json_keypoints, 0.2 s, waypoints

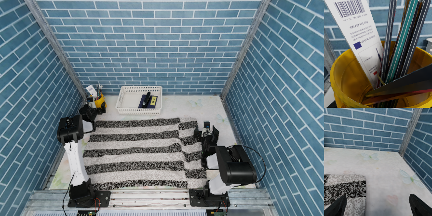R 363 -331 108, 97 -15 -17, -13 -98 14, 92. L 615 421 58, 100 -3 -9, -3 -100 -1, 92. Camera -125 -60 871, 65 0 -76, 0 -100 0
{"right": {"points": [245.9, -313.5, 128.5, 369.8, -276.3, 100.1, 355.7, -386.6, 116.1]}, "left": {"points": [495.4, 424.4, 68.4, 613.4, 365.4, 57.6, 616.4, 477.2, 58.3]}}

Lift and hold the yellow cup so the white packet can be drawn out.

{"right": {"points": [245.9, -313.4, 128.6, 369.9, -276.1, 100.3, 355.7, -386.5, 116.3]}, "left": {"points": [494.5, 422.3, 61.8, 612.9, 364.2, 49.5, 614.8, 476.1, 48.8]}}
